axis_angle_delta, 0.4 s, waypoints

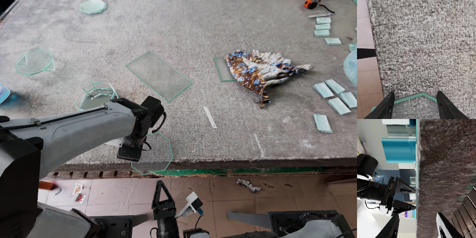R 123 124 1, 98 21 0, 0 -2 -100, 51. L 245 234 15, 4 33 -94, 99 -11 1, 61. Camera 59 73 563, 48 -2 -88, -2 -100 1

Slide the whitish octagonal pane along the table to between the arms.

right position: 0.0 0.0 0.0; rotation: 0.59 0.39 0.70 0.1; gripper: 5.0
left position: -0.3 -0.9 -0.1; rotation: -0.88 0.48 0.00 2.4; gripper: 6.0
